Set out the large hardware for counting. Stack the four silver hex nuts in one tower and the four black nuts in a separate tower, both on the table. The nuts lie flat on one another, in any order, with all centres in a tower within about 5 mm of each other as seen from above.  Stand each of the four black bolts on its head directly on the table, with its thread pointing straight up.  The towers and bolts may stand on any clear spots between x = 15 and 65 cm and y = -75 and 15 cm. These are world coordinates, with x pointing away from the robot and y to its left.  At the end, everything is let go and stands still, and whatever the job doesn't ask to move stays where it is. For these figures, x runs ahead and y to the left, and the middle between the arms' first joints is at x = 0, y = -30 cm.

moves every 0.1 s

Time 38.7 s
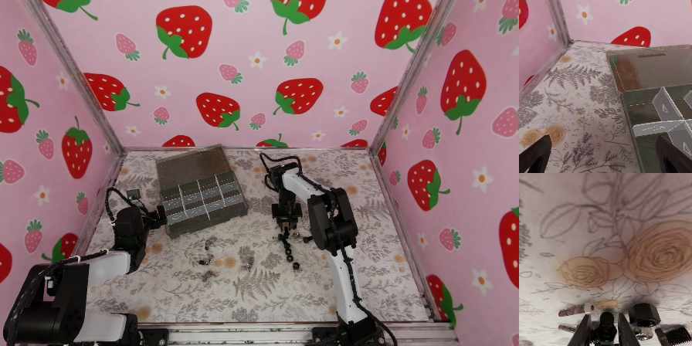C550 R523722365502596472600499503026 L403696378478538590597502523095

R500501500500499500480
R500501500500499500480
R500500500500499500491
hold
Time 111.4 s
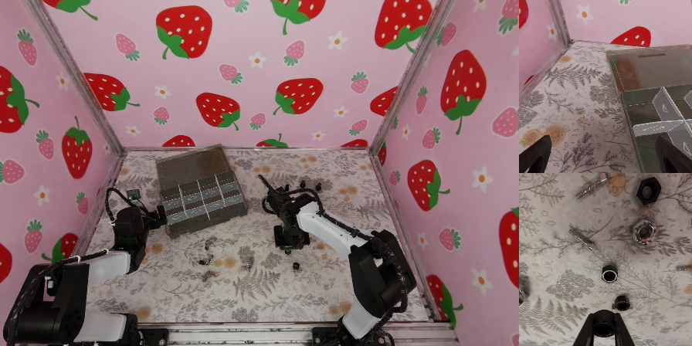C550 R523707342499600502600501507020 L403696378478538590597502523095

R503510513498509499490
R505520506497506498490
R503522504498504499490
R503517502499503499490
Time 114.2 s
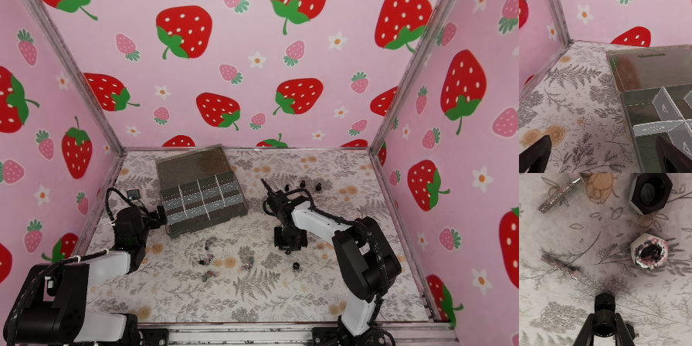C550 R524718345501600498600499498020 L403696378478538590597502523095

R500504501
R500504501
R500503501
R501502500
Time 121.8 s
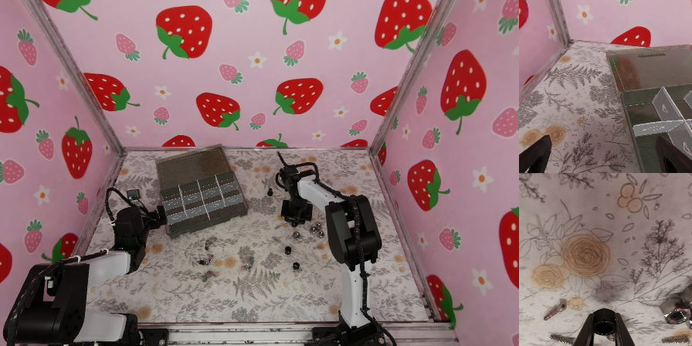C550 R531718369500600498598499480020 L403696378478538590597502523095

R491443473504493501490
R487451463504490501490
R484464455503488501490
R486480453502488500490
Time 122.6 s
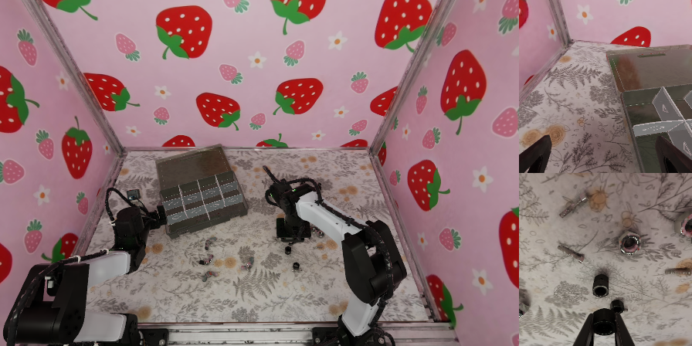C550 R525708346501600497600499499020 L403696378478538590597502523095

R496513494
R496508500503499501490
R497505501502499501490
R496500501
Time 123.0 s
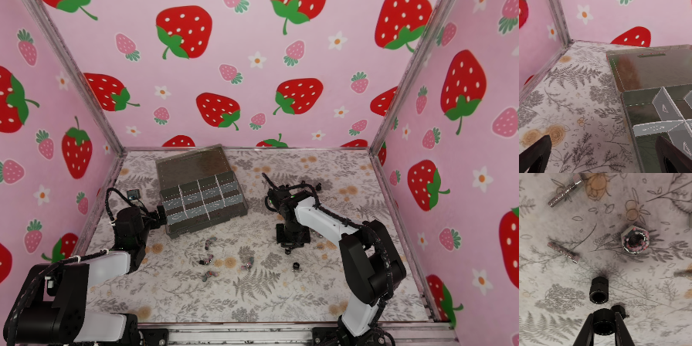C550 R525711344501600497600499500020 L403696378478538590597502523095

R497499501
R497499500
R498499499
R498499499
R498499499
R498498499
R498499499
R498499499
R498498499
R498498499
R498498499
R498499499
R498498499
R498499499
R498499499
R498498499
R498498499
R498499499
R498499499
R499498499
R499499499
R499499499
R499499499
R499498499
R497501501
R496503502
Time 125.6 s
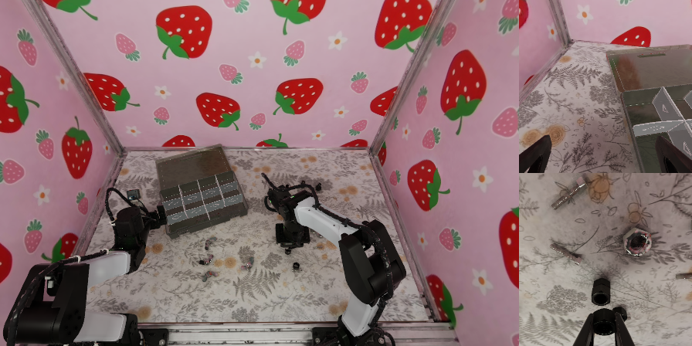C550 R525712345501600497600499500020 L403696378478538590597502523095

R496503502
R497505502
R498506501
R498505501
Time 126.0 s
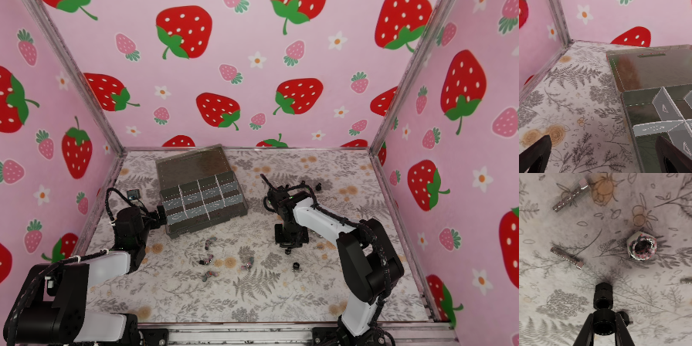C550 R524713345501600497600499501020 L403696378478538590597502523095

R499505500
R498504501
R498505500
R499505500
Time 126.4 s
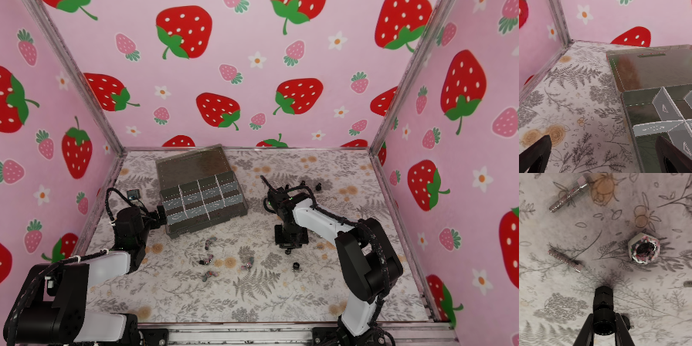C550 R524715345501600497600499501020 L403696378478538590597502523095

R499504500
R499502501
hold
hold
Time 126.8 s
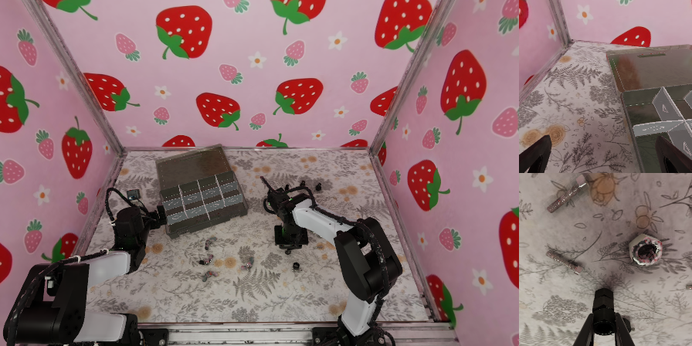C550 R524715345501600498600499501020 L403696378478538590597502523095

hold
hold
R499500500500500500517
R499500500500500500517
R497491504503500502513
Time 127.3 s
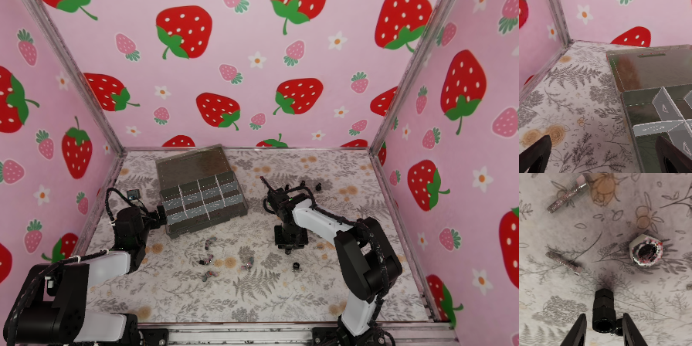C550 R524715345501600498600499501035 L403696378478538590597502523095

R495483508506500503500
R495479506505500503500
R496475506505500502500
R499466501504501502500
R502461495503502502500
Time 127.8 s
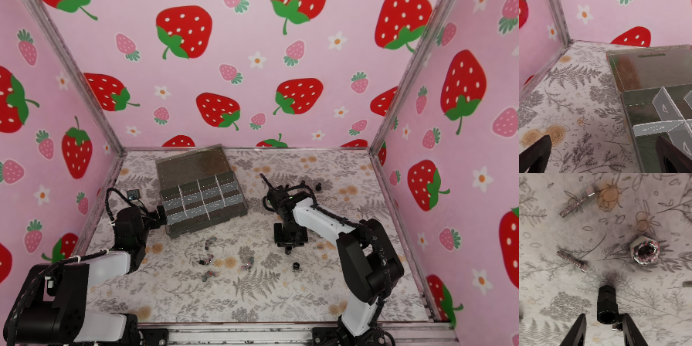C550 R523713346500600499600500501036 L403696378478538590597502523095

R507465486503505502500
R510471480504508502500
R513490475502509501500
R515508471500510500500
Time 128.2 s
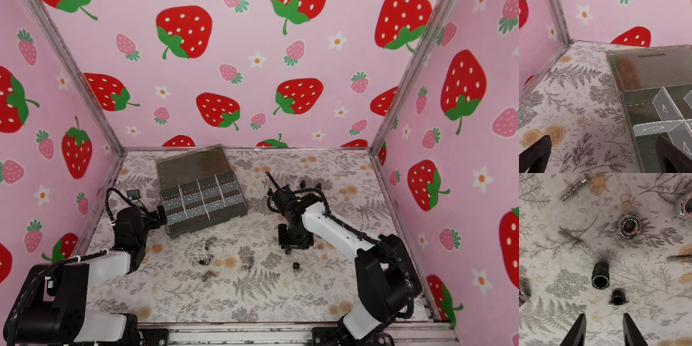C550 R526706340499600502600501497036 L403696378478538590597502523095

R513522476498509499500
R509526485499507499500
R503518496501505500500
R500511501502504501500
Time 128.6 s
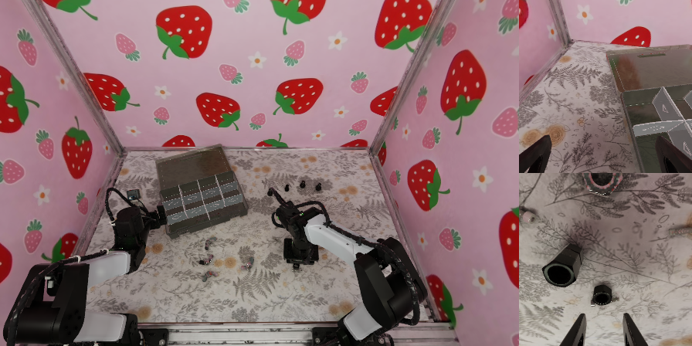C550 R530714332502600496600498492036 L403696378478538590597502523095

R498504504502503501500
R498502503
hold
hold
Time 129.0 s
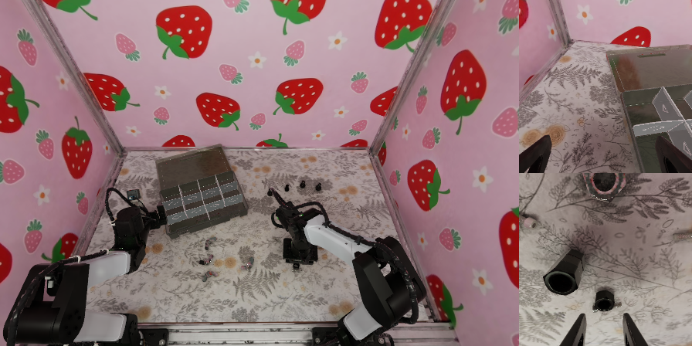C550 R530715333501600497600499491036 L403696378478538590597502523095

hold
hold
R500502500
R500505499501500500500
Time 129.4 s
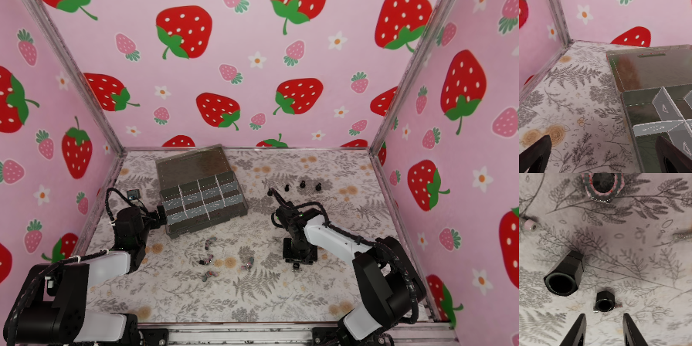C550 R530715333501600498599499490036 L403696378478538590597502523095

R500506499
R500507499
R500508501
R500507501
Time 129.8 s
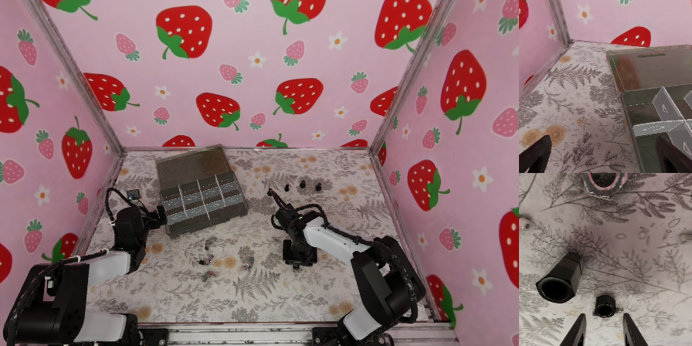C550 R530718333501600498599499490036 L403696378478538590597502523095

R500508501
R500508501
R500507501
R500506501
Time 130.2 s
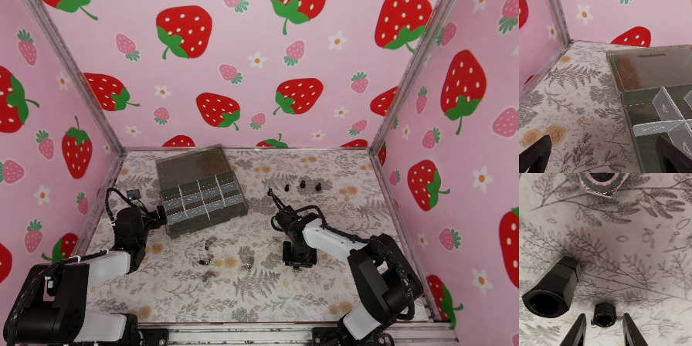C550 R530720333501600498599499490036 L403696378478538590597502523095

R500504501
R500505501
R501505500
R501504500
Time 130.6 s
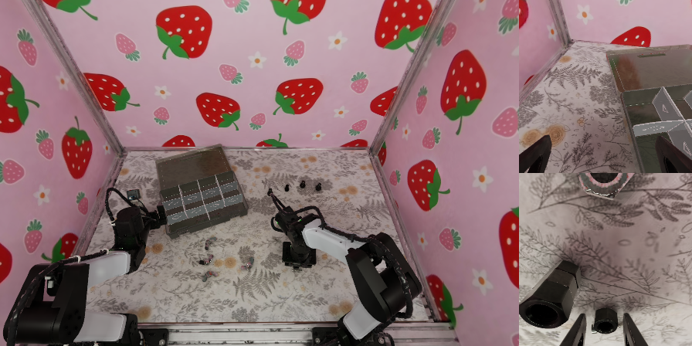C550 R530721333501600498599499490036 L403696378478538590597502523095

R501503500
hold
hold
hold
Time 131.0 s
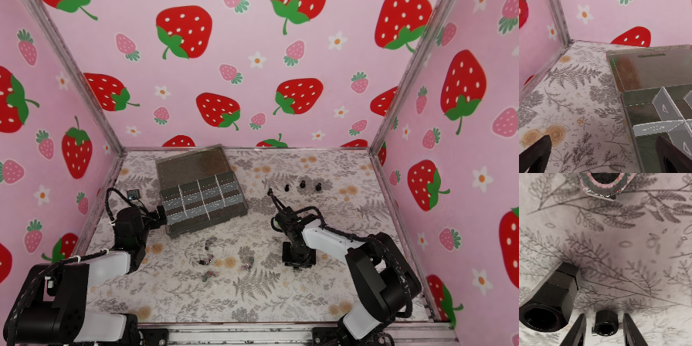C550 R530722333500600498599499490036 L403696378478538590597502523095

hold
R501501499500500499488
R501500500500500500488
R501500500500500500493
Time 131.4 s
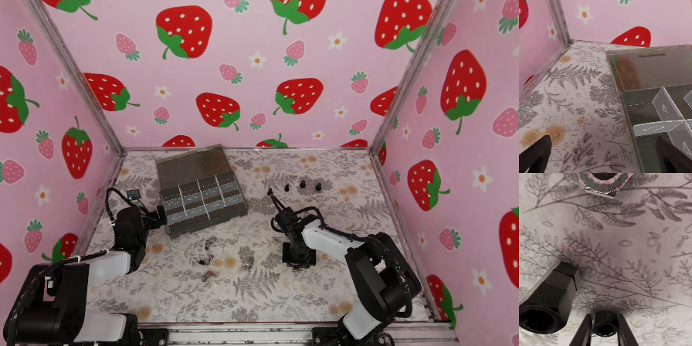C550 R530722333501600498600499490024 L403696378478538590597502523095

hold
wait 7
R500499500500500500494
R500499500500500500494
hold
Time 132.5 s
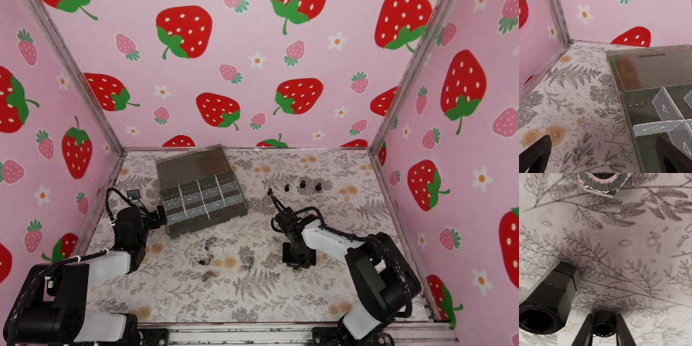C550 R530722333501600498600499490022 L403696378478538590597502523095

hold
hold
R500499500500500500490
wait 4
R496492506504500502490
R494485510507500503490
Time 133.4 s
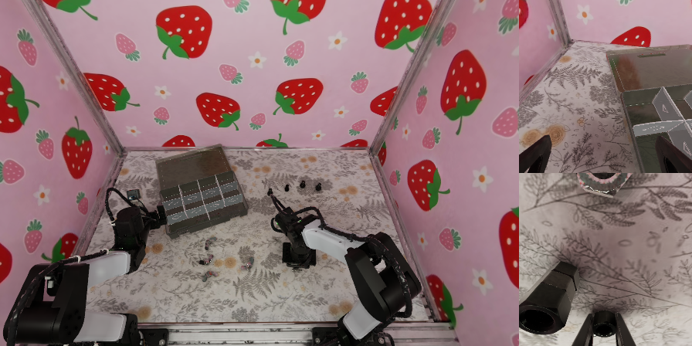C550 R530722333501600498600499490021 L403696378478538590597502523095

R495480511506500503490
R496476511504500502490
R498468508502499501490
R500461502500499499490
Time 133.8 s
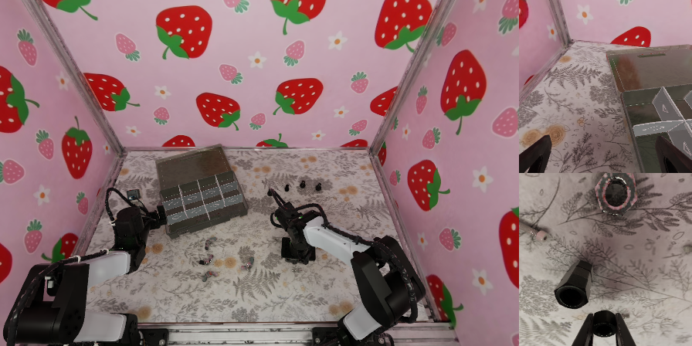C550 R528716336499600501600502490021 L403696378478538590597502523095

R500454504499496499490
R498451508498493498490
R494457517500490499490
R491467523500489499490
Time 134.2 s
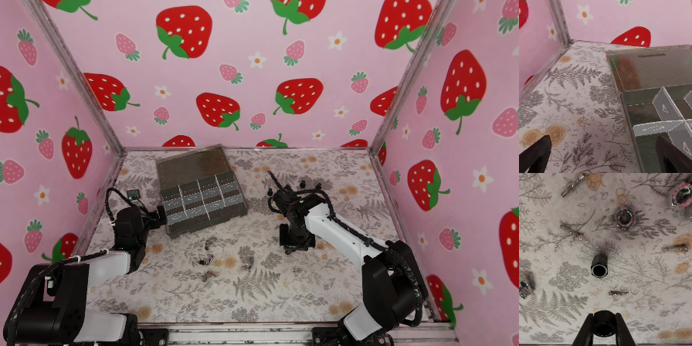C550 R525701341497600504600503496021 L403696378478538590597502523095

R493492521498489498490
R494510519497490497490
R498521510496493497490
R499523506497495498490
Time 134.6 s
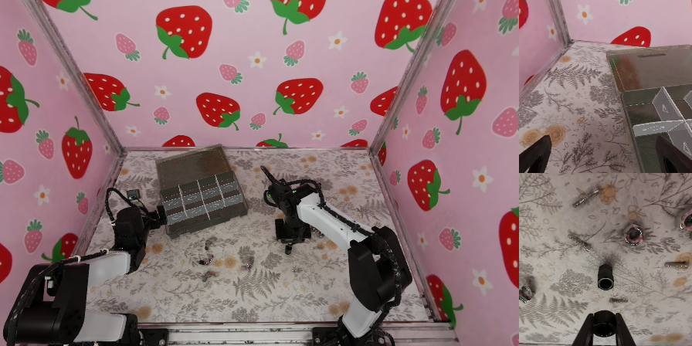C550 R524703345500600499600500504021 L403696378478538590597502523095

R499517505
R501515502500498499490
R501510501
R501507502
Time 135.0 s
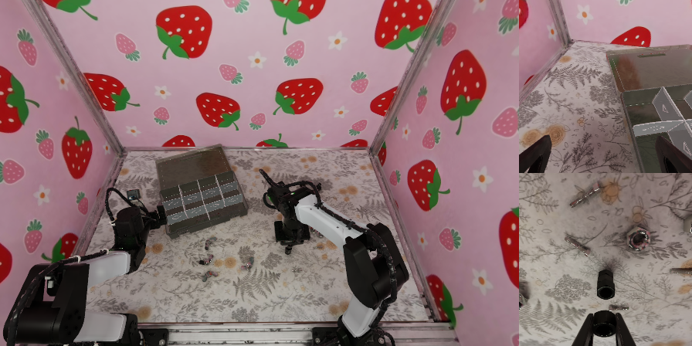C550 R524706345501600498600500506021 L403696378478538590597502523095

R501505503
R501505502
R501505502
R501505501
R502505501
R502505501
R502505501
R502504501
R502504501
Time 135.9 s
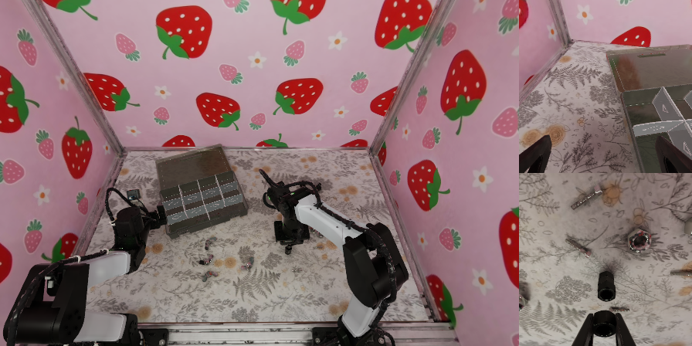C550 R524707345500600499600500506021 L403696378478538590597502523095

R502504501
R501504501
R501503501
R502503501
R502503501
R502503501
R501503501
R501503501
R501502501
R501502501
R501502501
R501502500
R501502500
R501502500
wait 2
R501504502
R501507502
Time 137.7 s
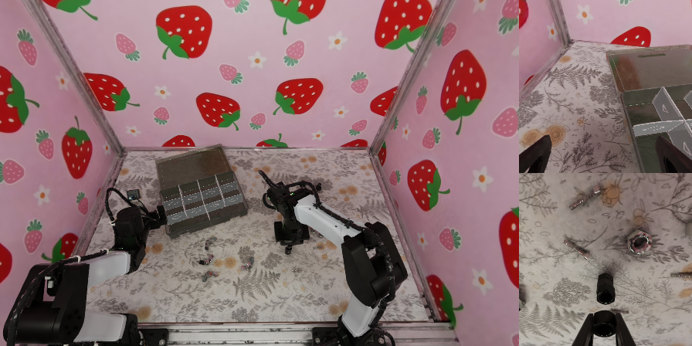C550 R524708345501600499600499506021 L403696378478538590597502523095

R501506502
R501507502
R500507502
R500506501
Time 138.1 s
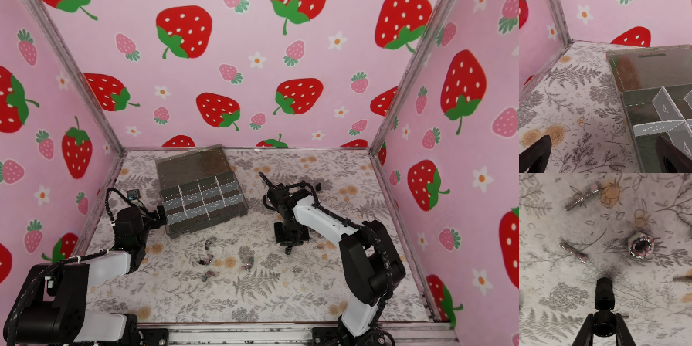C550 R524710345501600498600499507021 L403696378478538590597502523095

R500505501
R500504502
R499504502
R500505501
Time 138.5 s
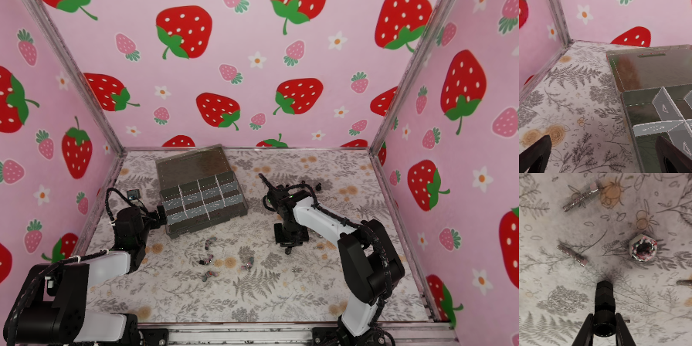C550 R524712346501600498600499507021 L403696378478538590597502523095

R500504501
hold
hold
hold
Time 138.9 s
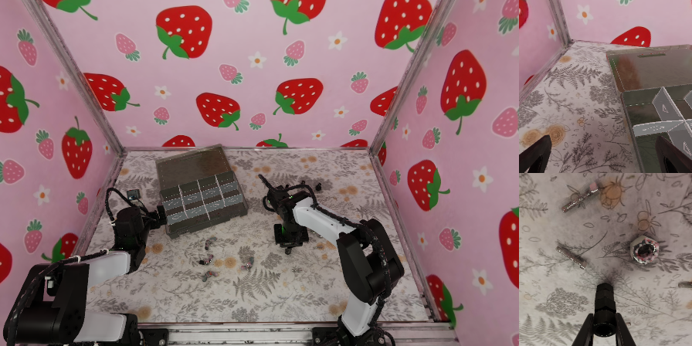C550 R524712346501600499600499507021 L403696378478538590597502523095

hold
hold
R501500500499500500516
R500500500499500500516
R500499500500500500511
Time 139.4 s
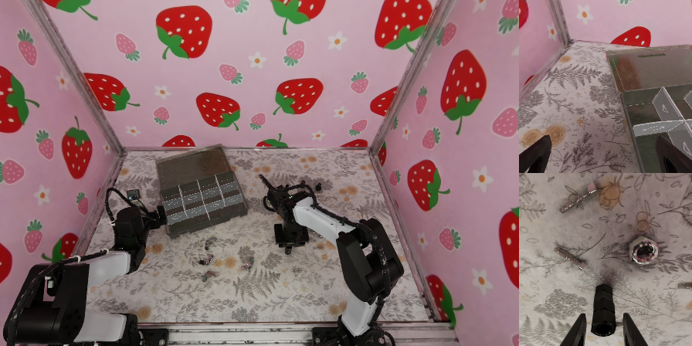C550 R524713346501600498600499506035 L403696378478538590597502523095

hold
R499498500
R499498500
R497490503503500502500
R495482507506500504500
R496477506505500503500
R496472505504500503500
R499463504503501502500
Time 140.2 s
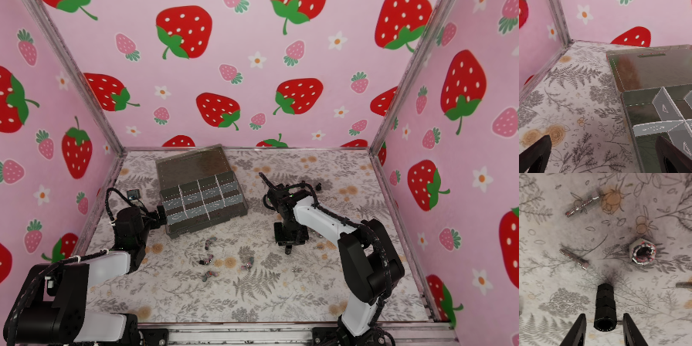C550 R524711347501600500600499506036 L403696378478538590597502523095

R502457502502502502500
R514458507502508501500
R523462514502513501500
R535472524502520501500
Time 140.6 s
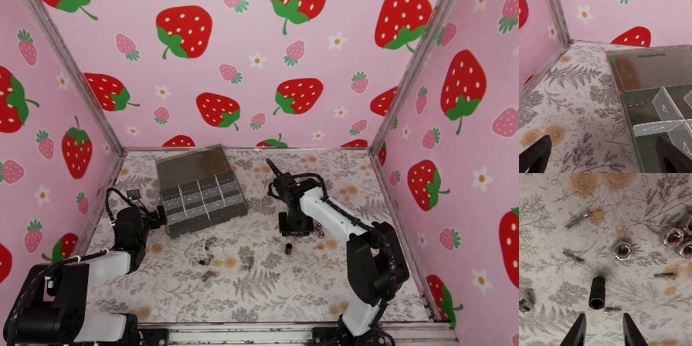C550 R528701351500600501600500498036 L403696378478538590597502523095

R542480531502525502500
R545493536502528501500
R545505539501529501500
R540520536499527501500
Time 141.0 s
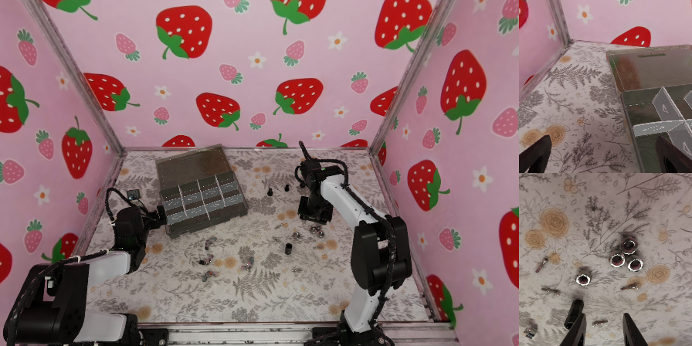C550 R544701362500600501595500470036 L403696378478538590597502523095

R535527535500525501500
R523530527501519501500
R513529520501513501500
R504521512502508501500
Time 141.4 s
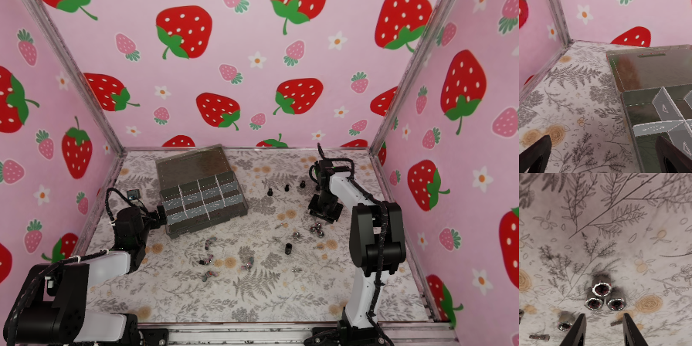C550 R554712369500600497588498452036 L403696378478538590597502523095

R500516504500504501500
R498509500
R497504501
R497501501
